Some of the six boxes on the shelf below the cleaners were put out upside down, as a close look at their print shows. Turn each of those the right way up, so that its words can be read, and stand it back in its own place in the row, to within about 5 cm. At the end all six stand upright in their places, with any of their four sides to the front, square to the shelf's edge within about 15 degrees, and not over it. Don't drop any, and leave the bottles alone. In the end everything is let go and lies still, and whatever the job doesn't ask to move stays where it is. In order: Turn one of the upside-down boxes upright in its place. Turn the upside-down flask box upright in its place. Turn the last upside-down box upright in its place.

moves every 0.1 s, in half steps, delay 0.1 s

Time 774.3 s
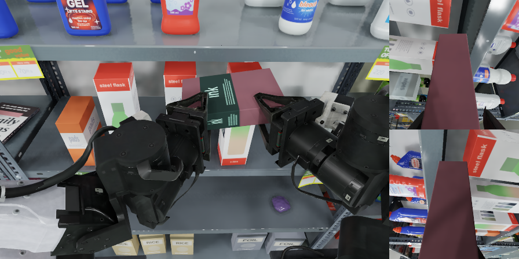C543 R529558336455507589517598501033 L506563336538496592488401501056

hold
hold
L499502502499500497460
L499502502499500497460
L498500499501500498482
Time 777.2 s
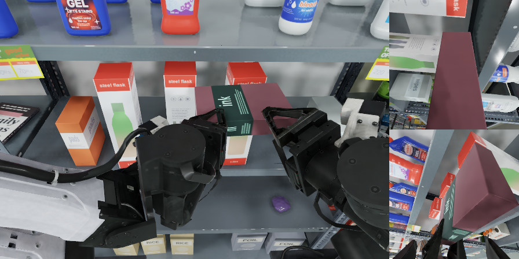C543 R533558324464519591554584504069 L516571338536507593504400506030

R522426515509510453500 L607554503508512566490
R528428520508510446500 L614562504509518573490
R532432522507510439500 L617568505511524579490
R530438521506508441500 L617570514509526582490
R530440521505508444500 L617570521510526585490
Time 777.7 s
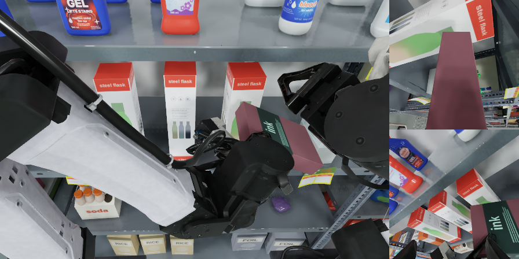C543 R539543327478526594579561502069 L539586339540524588551414500030

R524448518504508455500 L609564537509522582490
R519454516504508464500 L601560553509516582490
R508466511505506480500 L583552577509504582490
R503472508505504494500 L566544598512494581490
R496478505505504509500 L545532615515484576490
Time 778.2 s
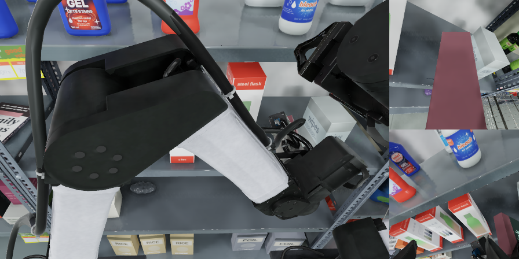C543 R543535330487527595588547498069 L562600348530545584590457491030

R492478503505504522500 L529522625518476573490
R488482501506504534500 L513512626521474563490
R487484498506504543500 L502504625522474555490
R491494496506504543500 L488500608519480538490
R487502494505504540500 L480498592515486525490
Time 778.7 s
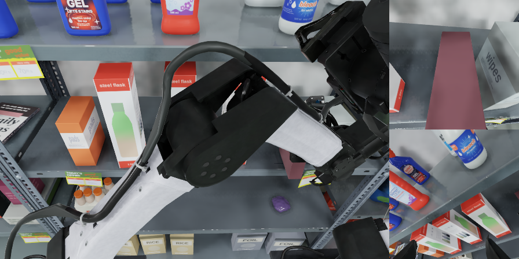C543 R540531330482522596573568498069 L570604370504546589600493499030

R490502493505504540500 L474500572512490517490
R490502493504504542500 L478504560509492513490
R494502495504504538500 L480512541506492512490
R495504496503504530500 L483520530504492511490
R499506497504504515500 L485516522505492507490
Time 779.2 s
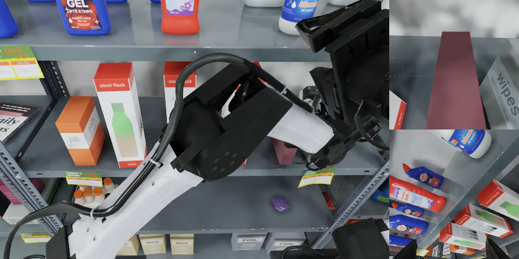C543 R538530329476516596549587498069 L569605378501544590600497500030

R501508498505504504500 L484512519505494507490
R501508498 L484506519505494507490
R501506498 L481508517505492509490
R500506500 L479508516503492508490
R502508501504504497500 L479508516503492508490
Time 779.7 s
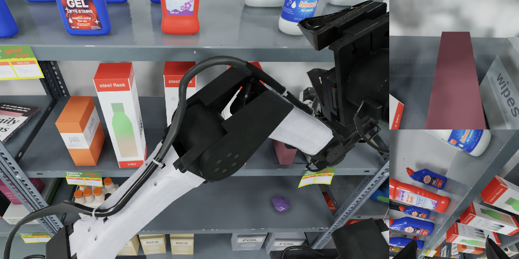C543 R538529328476514596546589498069 L569606379501543590600497500030

R500508500 L481506515504492506490
L486502511505494504490
L493498505
L499496502
hold
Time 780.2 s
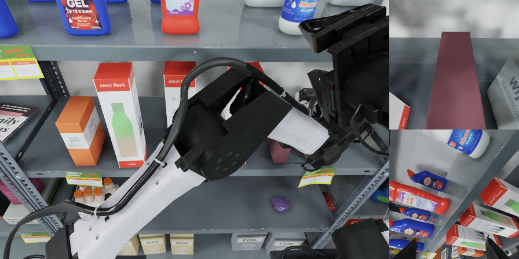C543 R538530328477513597546589499069 L567607380496542591600501503030

hold
L503498499
hold
hold
hold
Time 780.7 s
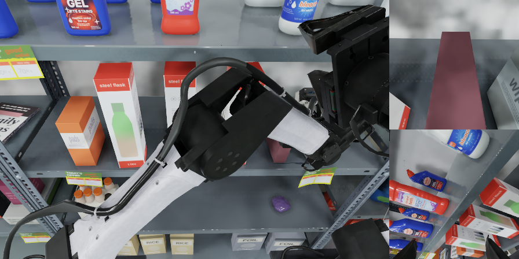C543 R538530328477513597546589499069 L567607381497541591600500503030

hold
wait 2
L501510498
L500520500
L498522499
L497522496
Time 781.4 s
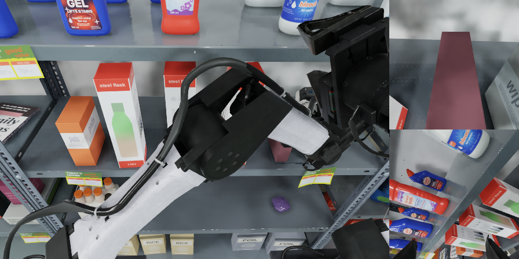C543 R538530328477513597547588499069 L568607381497540592600498503030

L495520496496500505540
L495514496496500503540
L497514496496500503523
L497516496
L499514497
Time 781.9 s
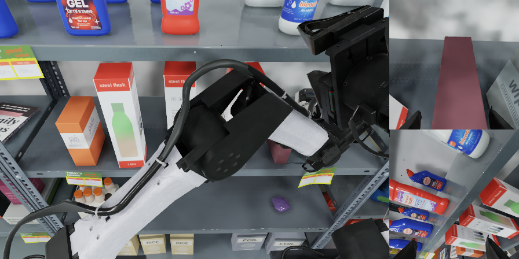C543 R538530328477513597547588499069 L567607381496540592600500504069

L499514497
L502506487
L503500479
L501496465
L505490449
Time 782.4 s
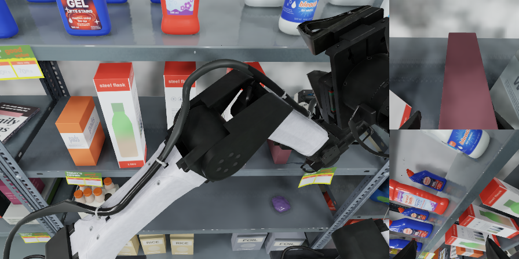C543 R538530328477513597547588499069 L566608380495542591600502505069

L505484434
L504476427
L501462434503500493500
L500448440505498489500
L497450456507498490500
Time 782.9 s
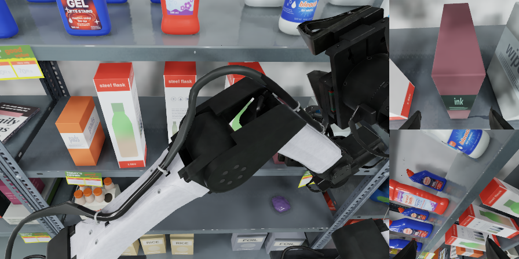C543 R538530328477513597547588499069 L568611367496544590600505502069

L497456470507498490500
L493464481505498494500
L494468488503498495500
L494466490503498495500
L497466492503498493500
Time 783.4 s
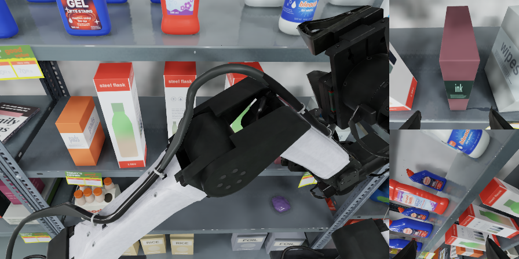C543 R538530328477513596547588499069 L567610364495543590600504504069

L499464493503500493500
L499464493504500495500
L499468493
L499480493
L497496496
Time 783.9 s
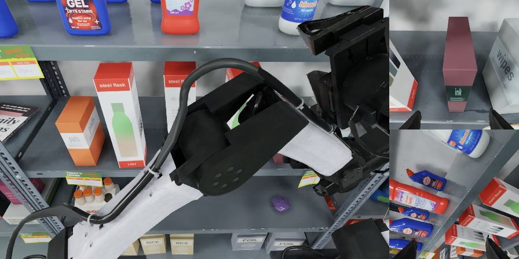C543 R538530328477513596547588499069 L568605364496541591600500504069

L496506498
L497506501
L498506499
L498506499
L500504500
hold
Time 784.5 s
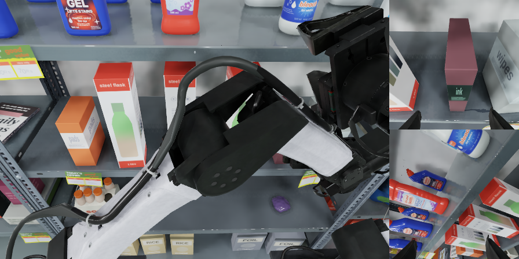C543 R538530328477513596547588499069 L567605363496541591600501504069

hold
hold
hold
hold
hold
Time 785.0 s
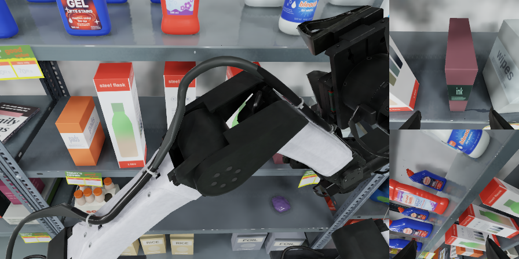C543 R538530328477513596547588499069 L567605363496541591600501504069

hold
hold
hold
hold
hold
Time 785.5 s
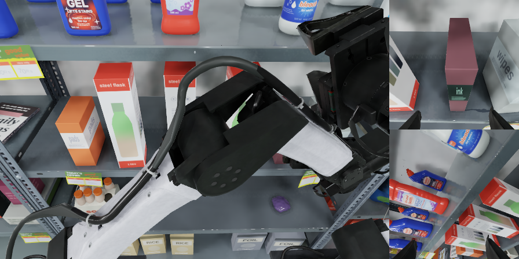C543 R538530328477513596547588499069 L567605363496541591600501504069

done
